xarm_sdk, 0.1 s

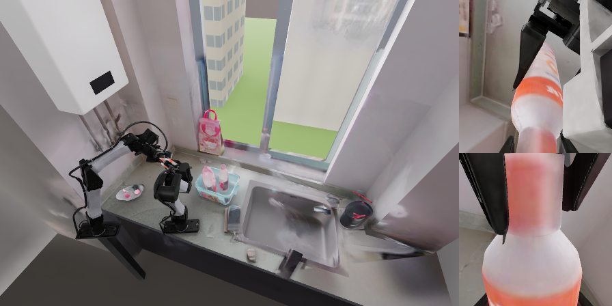R 328 -146 190, 73 69 -4, 63 -64 45, 58. L 311 -118 261, 33 -35 -88, -89 19 -41, 32. Camera -594 -474 1165, 72 -4 -70, -5 -100 0
right.set_servo_cartesian([328.3, -146.4, 190.0, 95.5, -63.3, 128.5])
right.set_gripper_position(540)
left.set_servo_cartesian([310.6, -118.1, 261.2, -154.7, -14.4, -108.7])
left.set_gripper_position(296)

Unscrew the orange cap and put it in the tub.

right.set_servo_cartesian([326.3, -145.3, 193.9, 94.2, -62.4, 130.3])
right.set_gripper_position(169)
left.set_servo_cartesian([314.8, -115.0, 263.4, -160.3, -21.8, -90.8])
left.set_gripper_position(0)
